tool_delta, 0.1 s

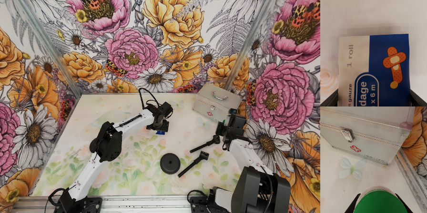R 359 665 418, 24 67 71, 95 0 -32, 50. L -10 763 473, 2 96 28, 99 2 -16, 84. Camera 797, 0 76 65, 100 0 0

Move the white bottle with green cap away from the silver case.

R473529474494501505494 L495511485500504497495
